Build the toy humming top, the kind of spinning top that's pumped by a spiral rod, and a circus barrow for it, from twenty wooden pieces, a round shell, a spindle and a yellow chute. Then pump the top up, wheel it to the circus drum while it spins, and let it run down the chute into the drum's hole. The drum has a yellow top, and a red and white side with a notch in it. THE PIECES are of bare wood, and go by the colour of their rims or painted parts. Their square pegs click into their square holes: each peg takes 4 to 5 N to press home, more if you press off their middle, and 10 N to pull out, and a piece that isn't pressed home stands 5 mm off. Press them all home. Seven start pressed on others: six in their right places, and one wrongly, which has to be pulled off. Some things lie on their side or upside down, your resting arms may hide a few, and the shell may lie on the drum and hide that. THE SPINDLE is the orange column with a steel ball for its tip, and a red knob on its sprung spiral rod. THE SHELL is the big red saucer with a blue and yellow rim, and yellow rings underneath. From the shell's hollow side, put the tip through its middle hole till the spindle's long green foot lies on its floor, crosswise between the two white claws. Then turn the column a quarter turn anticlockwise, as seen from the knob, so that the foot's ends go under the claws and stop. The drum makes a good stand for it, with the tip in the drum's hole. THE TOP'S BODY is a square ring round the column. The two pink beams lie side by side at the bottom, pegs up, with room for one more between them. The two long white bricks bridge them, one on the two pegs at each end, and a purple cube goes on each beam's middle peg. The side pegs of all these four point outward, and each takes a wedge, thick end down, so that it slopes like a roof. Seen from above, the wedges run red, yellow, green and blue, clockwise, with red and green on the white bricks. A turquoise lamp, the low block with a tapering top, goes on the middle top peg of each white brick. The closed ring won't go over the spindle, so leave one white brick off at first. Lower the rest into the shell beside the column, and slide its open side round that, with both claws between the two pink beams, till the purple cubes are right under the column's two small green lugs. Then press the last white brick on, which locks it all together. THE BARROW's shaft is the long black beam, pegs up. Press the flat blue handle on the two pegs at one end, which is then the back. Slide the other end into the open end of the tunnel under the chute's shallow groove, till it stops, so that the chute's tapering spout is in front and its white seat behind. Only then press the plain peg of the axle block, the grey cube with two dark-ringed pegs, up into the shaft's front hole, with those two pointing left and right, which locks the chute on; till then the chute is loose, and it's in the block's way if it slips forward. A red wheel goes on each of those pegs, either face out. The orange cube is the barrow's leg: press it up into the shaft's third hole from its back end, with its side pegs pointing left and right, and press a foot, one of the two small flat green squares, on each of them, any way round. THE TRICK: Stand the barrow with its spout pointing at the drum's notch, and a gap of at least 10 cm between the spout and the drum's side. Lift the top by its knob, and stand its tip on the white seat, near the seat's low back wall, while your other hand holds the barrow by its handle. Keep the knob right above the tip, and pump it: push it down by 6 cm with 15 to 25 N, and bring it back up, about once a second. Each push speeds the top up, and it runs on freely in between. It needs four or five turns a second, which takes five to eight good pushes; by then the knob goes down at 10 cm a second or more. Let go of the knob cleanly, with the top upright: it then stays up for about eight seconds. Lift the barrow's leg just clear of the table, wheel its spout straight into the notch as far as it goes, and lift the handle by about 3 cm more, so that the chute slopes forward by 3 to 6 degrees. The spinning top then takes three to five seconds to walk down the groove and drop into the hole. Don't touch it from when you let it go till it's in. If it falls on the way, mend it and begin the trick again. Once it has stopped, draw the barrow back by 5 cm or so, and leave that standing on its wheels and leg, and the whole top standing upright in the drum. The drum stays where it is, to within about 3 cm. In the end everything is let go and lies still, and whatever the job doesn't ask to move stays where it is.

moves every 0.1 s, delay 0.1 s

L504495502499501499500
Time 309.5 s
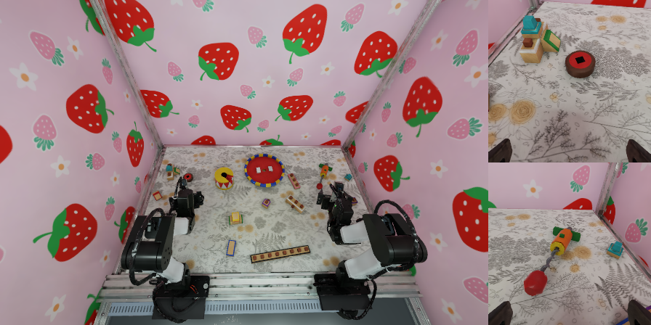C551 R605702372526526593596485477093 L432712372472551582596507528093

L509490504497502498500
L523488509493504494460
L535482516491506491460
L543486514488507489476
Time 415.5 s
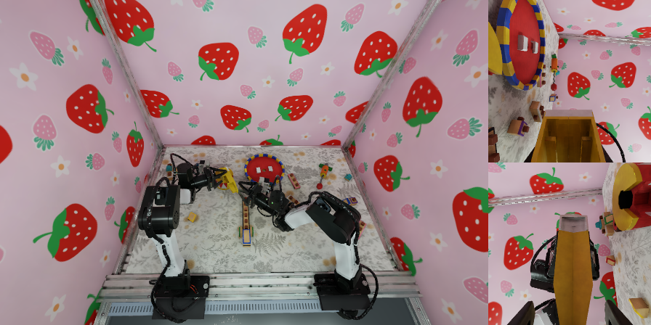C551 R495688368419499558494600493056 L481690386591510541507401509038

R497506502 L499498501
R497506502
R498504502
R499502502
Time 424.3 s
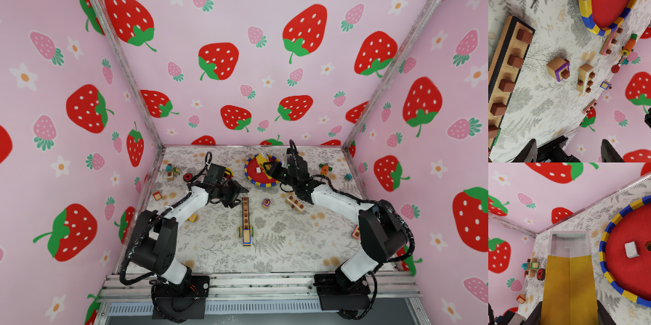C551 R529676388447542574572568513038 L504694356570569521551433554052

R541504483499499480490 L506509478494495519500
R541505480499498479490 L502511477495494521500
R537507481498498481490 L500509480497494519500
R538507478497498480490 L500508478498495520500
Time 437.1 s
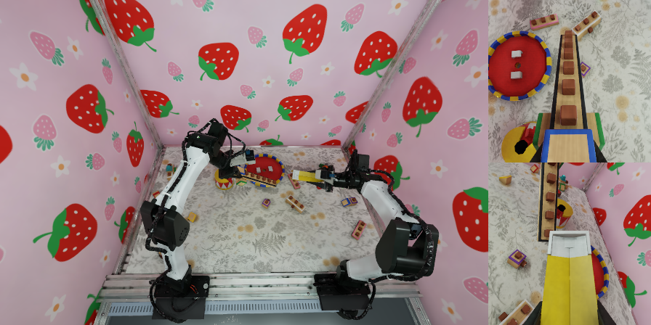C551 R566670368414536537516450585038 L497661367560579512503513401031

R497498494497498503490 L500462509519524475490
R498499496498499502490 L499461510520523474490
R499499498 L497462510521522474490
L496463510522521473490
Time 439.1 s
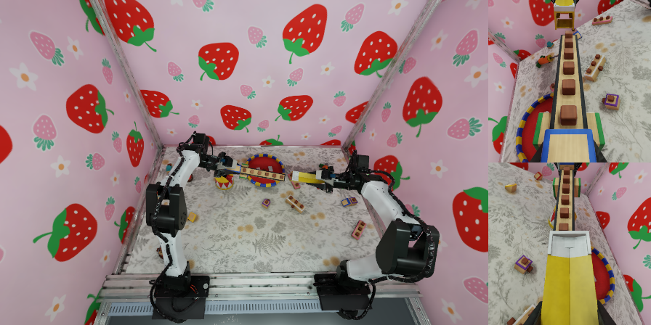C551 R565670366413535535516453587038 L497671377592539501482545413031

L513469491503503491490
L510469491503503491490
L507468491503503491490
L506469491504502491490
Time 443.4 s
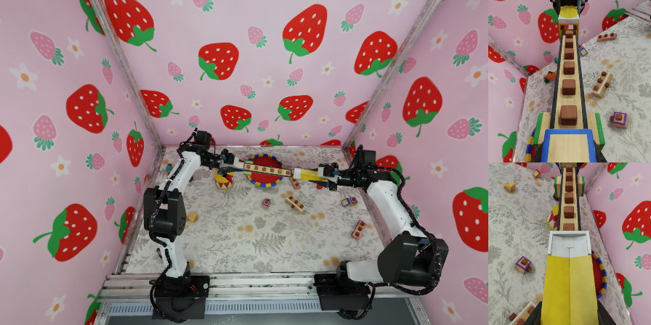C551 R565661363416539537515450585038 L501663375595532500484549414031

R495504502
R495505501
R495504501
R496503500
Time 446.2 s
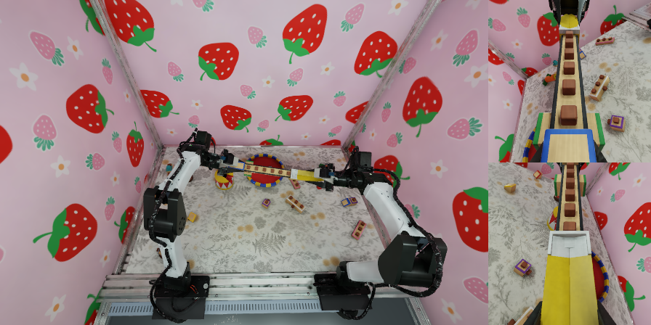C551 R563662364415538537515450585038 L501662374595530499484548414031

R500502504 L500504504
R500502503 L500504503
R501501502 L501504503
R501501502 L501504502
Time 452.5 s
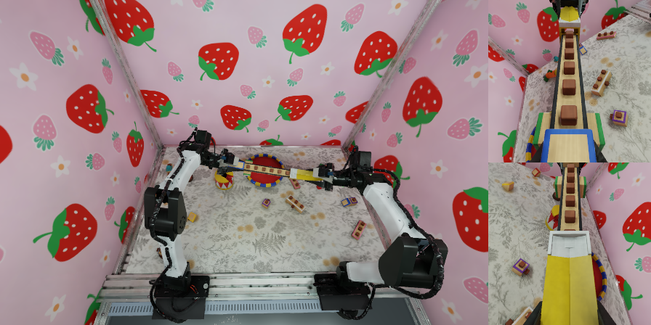C551 R562662364416539538515449585038 L500663375595533500483549414031

R503502501
R503502501
R503503501
R503502501
R501502501
R499503501
R498502502
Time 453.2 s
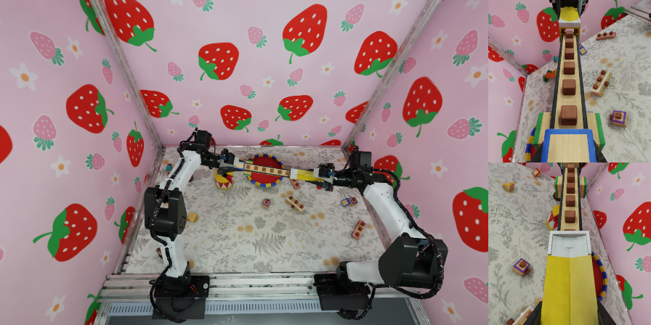C551 R562662364416539538515449585038 L501663375595533500483549414031

R497502502
R498502503
R497503503
R496503503
R496502504
R496501504
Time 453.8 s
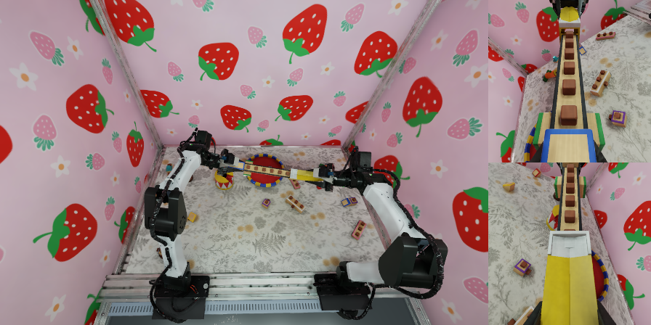C551 R562662363416539538515450585038 L501663375594533500483548414031

R496501504
R496501504
R497502504
R500503504
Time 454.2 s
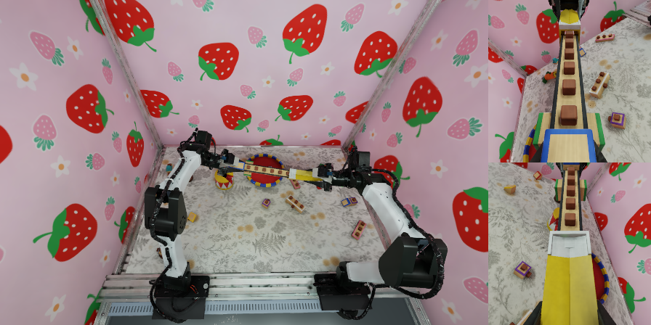C551 R561662363415538537514450585038 L501663374595532499483548414031

R502503504 L499500502
R502503504
R502503504
R502502503
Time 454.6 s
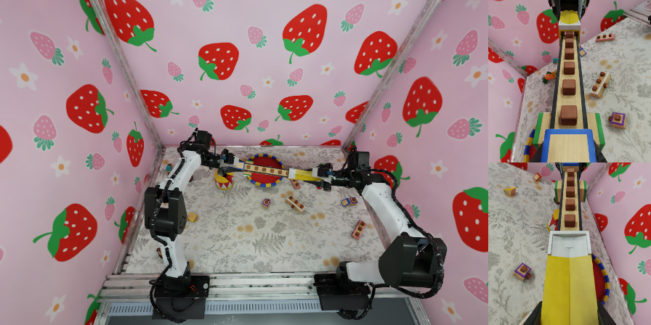C551 R561662364415537537515450585038 L501663375595532499483548414031

R502502503
R502502502
R502502502
R502502502
R502502502
R502502502
R502501501
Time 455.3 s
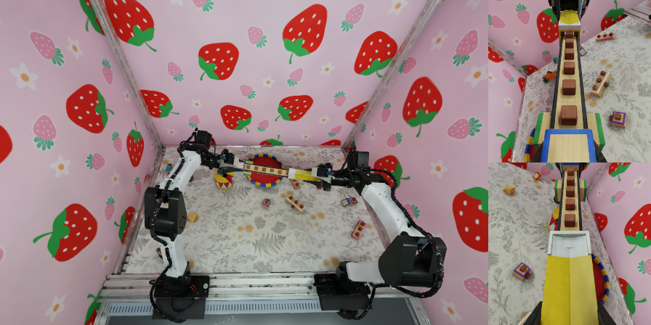C551 R560662364415538537515450585038 L501663375595532500483548414031

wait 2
R498500501
R495500501
R495500501
R495500502
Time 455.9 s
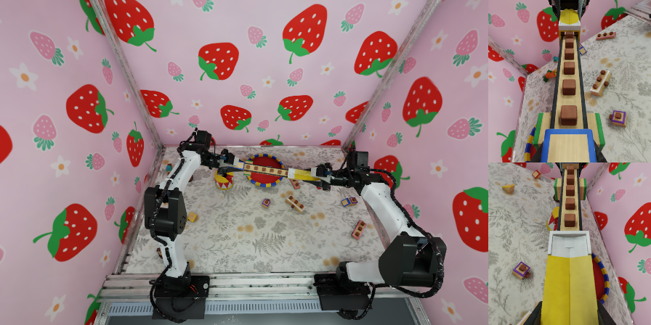C551 R560663365416539538515450585038 L500663375594533500484548414031

R493499501 L501498499
R491498501 L502498498
R490497500 L502498498
R492497499 L503497497
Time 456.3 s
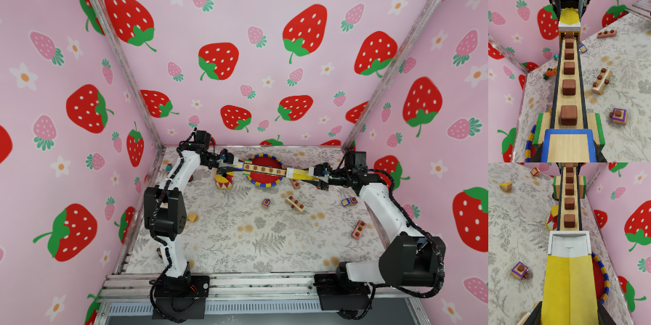C551 R558663365417540538515450585038 L500664375594533501484548414031

R494496499 L503497498
R496496499 L503497498
R497496499 L503497498
R497496499 L503497498
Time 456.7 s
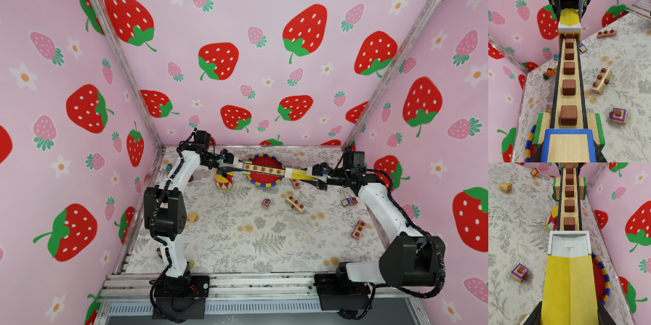C551 R558663365416540538515450585038 L500664375594533501484548414031

R497496498 L503497498
R497496498 L502497498
R498497498 L502498498
R499497499 L502498498
R499497499 L502498499
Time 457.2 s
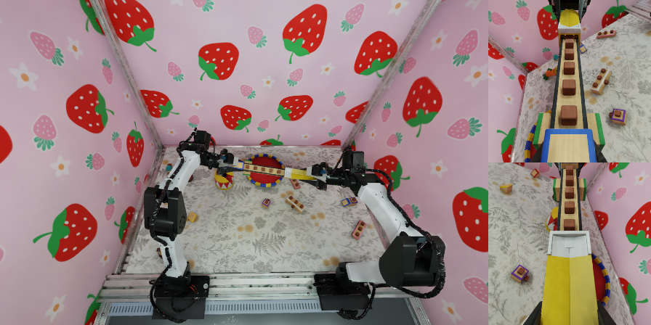C551 R557663365416539538515451586038 L500663375594533501484548414031

R499497499 L502498498
R499497499 L502498499
R499498499 L502498499
R499498499 L502498499
R499498499 L501498499
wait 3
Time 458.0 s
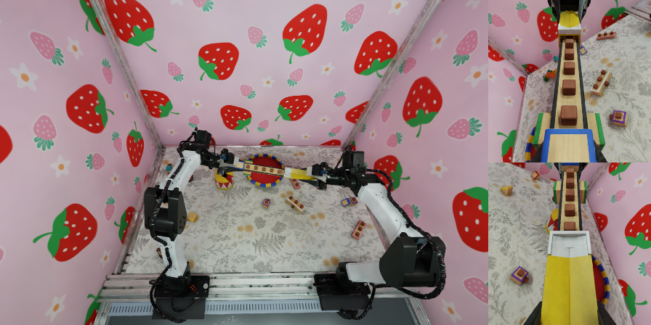C551 R557662365416539538515450585038 L500663375595533500483549414031

hold
R496500500500499503490 L500500499
R492500499501497506490 L500500498500501499490
R488499499501496506490 L500500497
R486497500501496504490 L500500497
R484496500501497503490 L501500497499501499490
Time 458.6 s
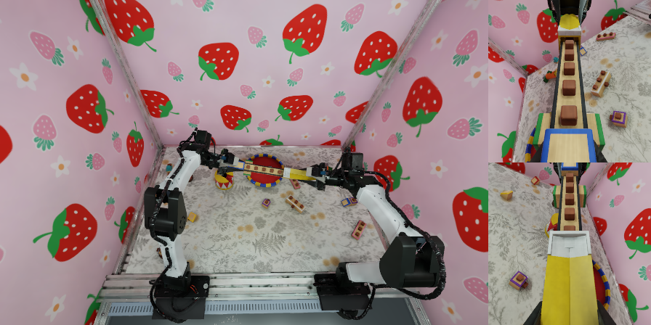C551 R555663365414535537516450585038 L500663375595532500483549414031

R481496500501497502490 L502500497
R480496500500496502490 L503500496
R480495500500496502490 L504501497
R481496500500497502490 L504501497
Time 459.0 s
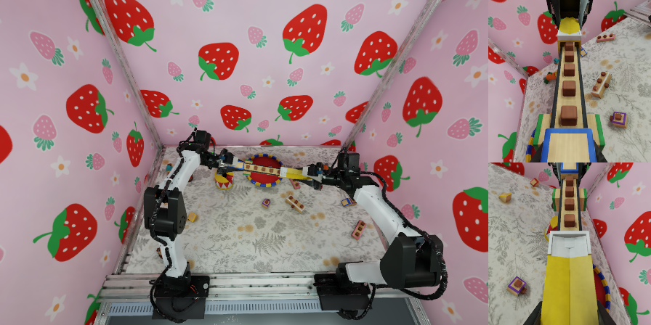C551 R551662366414535537516450585038 L500662374595531499483549414032

R481496501500497502490 L504502498
R481497502500497502490 L504503499
R481497502500497502490 L503504499
R482498503 L502505500
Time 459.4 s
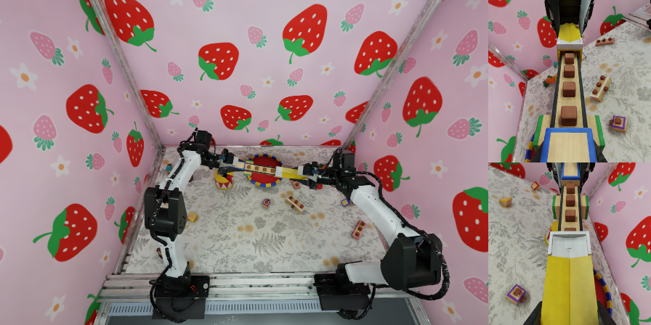C551 R547662366413534536515450585038 L501661374596529498483549415032

R482499503 L502505501
R486499503 L501506501
R487500503 L500507501500499503490
R488500503 L500507502500498503490
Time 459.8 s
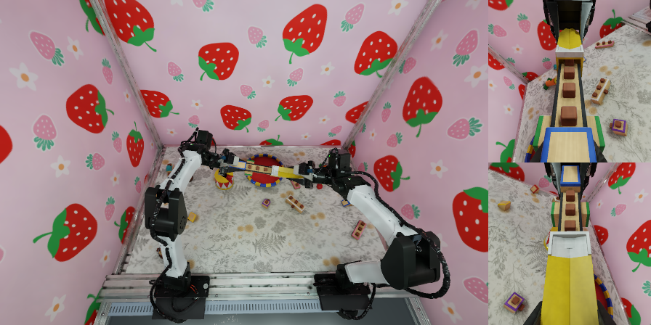C551 R544661366413534536516450585038 L502661373596528497483549414031

R486499503 L500507501500498503490
R486498502 L500506501500499503490
R487498502 L500505502501499503490
R488497501 L501504502501499503490
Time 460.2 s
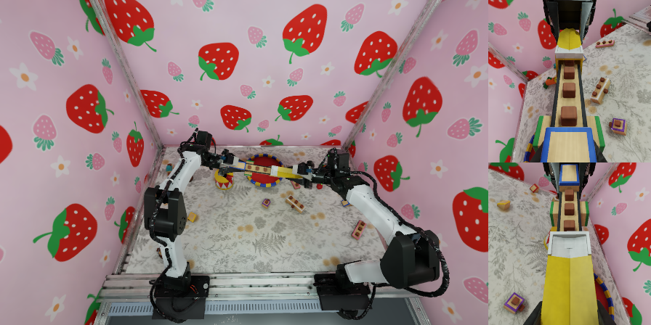C551 R543662367413534536516450585038 L501662373596528498484549414031

R488497501 L501505501501499503490
R489498503501499500490 L500505503501499503490
R489500504 L498505504501498504490
R490500504500500500490 L497505505501498504490
R490501505500501500490 L497506505501497504490
R491501505 L497505505501498504490
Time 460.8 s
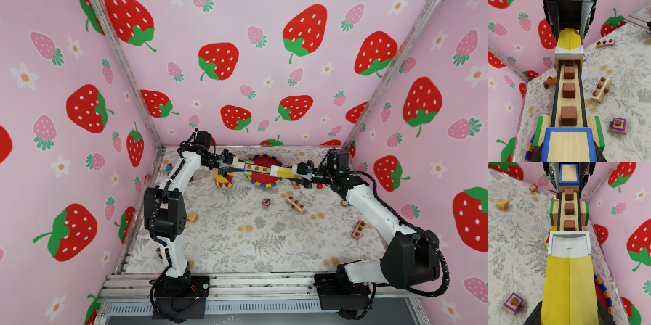C551 R543662367414534537516450585038 L501662374596528498484549414031

R491501504 L498505504501498504490
R492501504 L498506504500498504490
R492501504 L499506504500498504490
R492501503 L499506504500498504490
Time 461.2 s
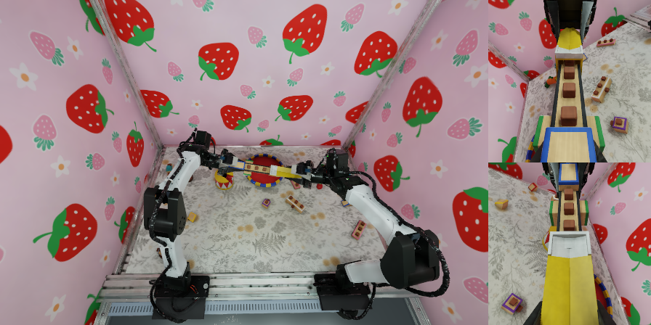C551 R542662367414534537516449585038 L501661374596528499484549415031

R492501503 L499506504500498504490
R492501504 L499506504500498504490
R492501504 L499506504500498504490
R492501503 L499506504500498504490
R492501503 L499506504500498504490
R492501503 L499506504500498504490
R492501503 L499506504500498504490
R492501503 L499506504500498504490
R492501503 L499506504500498504522
R492501503 L499506504500498504522
R492501503 L499506504500498504520
R495500501 L491510510501495506500
R495498500 L491510511500495506500
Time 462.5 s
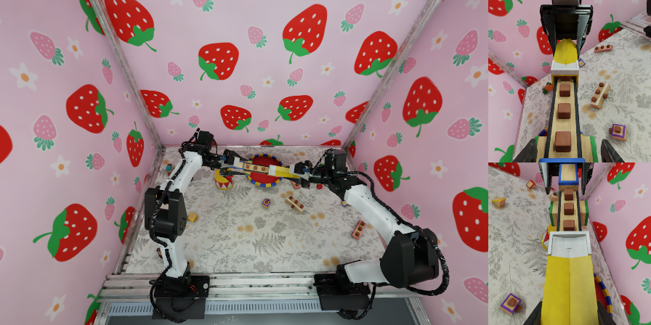C551 R541663368415535538517449585038 L503660372596526496483550415052

R496498500 L492510511500495506500
R498497499 L493510509500496506500
R499496499 L495508508501496505500
R510495497 L490504507501497504500
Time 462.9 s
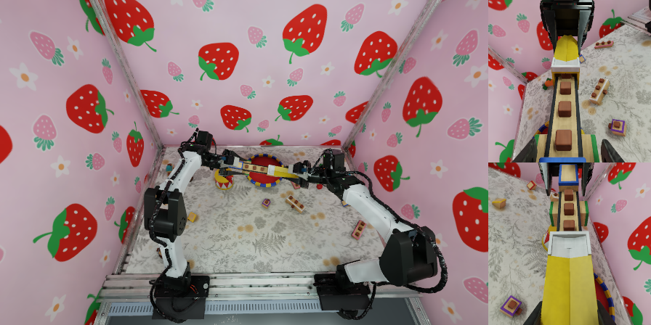C551 R540663368414535538517450585038 L502661373595530498483549414052

R519495496501498501490 L485501506500498502500
R519495496502497500490 L487499505
R522496493501497500490 L484500505
R519495490501496500490 L483505504
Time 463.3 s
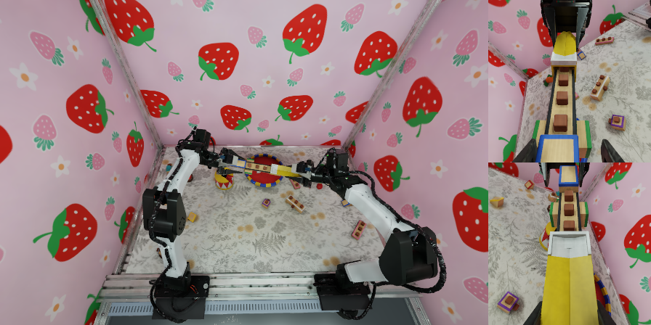C551 R545663369415534539518449584038 L499659373595531499483550415052

R517494488501496501490 L484506504
R512492489501497501490 L484505504
R507492489501497501490 L486504503
R504492488501497501490 L487504502
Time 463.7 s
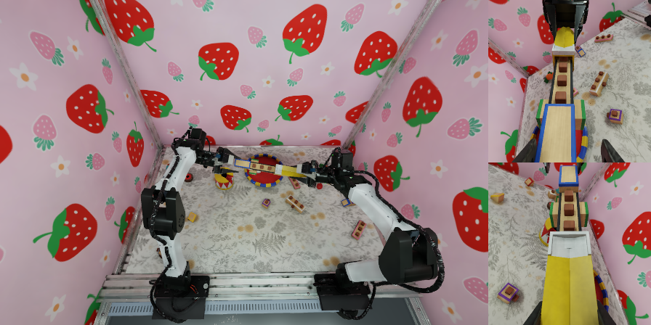C551 R548663369414534538517449584038 L495659373595533499482549415052

R504492489500497501490 L488504502
R504493489 L488504503
R504493490 L488503503
R503493491 L490503503
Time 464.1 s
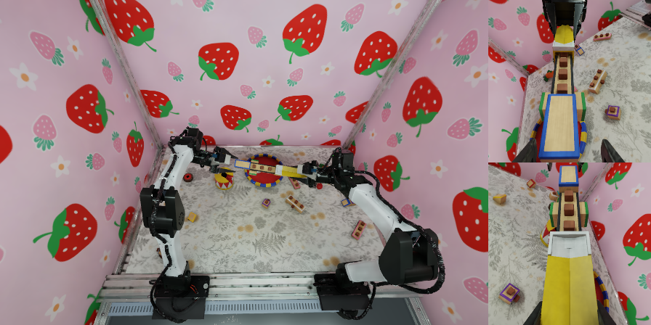C551 R549663368414534538517449584038 L492658373594533499482549415052

R501495494 L493504503
R500498497 L495505503
L496505504
L496505504
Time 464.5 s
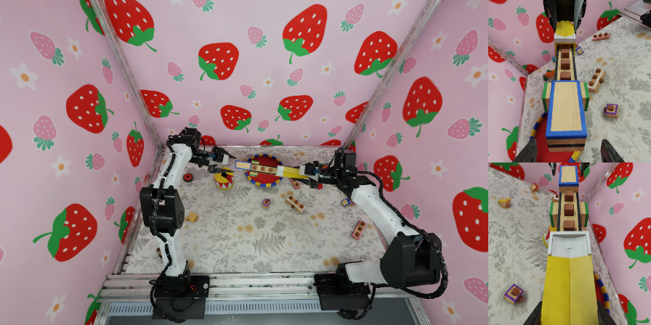C551 R549661366413533536515449584038 L491658373594534499481549415052

L496504505
L497503504
L499501503
hold
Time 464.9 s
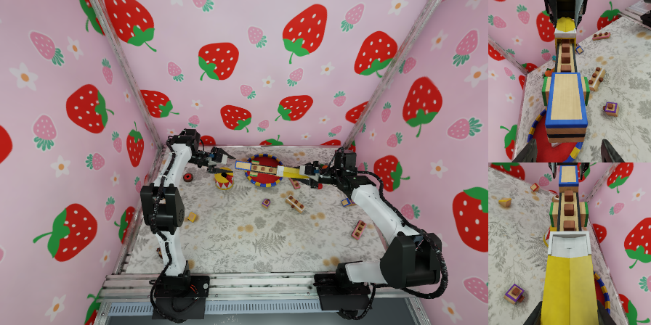C551 R549661366413533536515449584038 L490660374594533499482548414052

L501498500
hold
hold
L496499498496498502500
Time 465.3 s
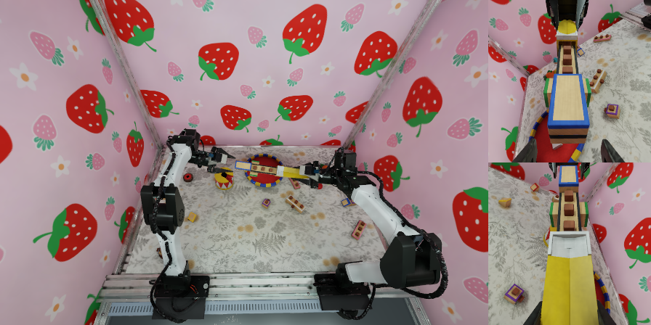C551 R549661366413533536515449584038 L491659374595531498483548414052

L493498496492496504500
L491501491486494507500
L490504487481492510500
L491507483477491513500
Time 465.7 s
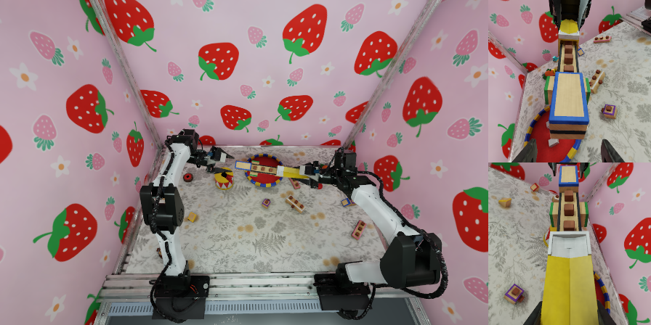C551 R549661366413533536515449584038 L489659374595533499485540410052

L491508480476490515500
L491510477475489516500
L491513476475488517500
L491515476474488517500
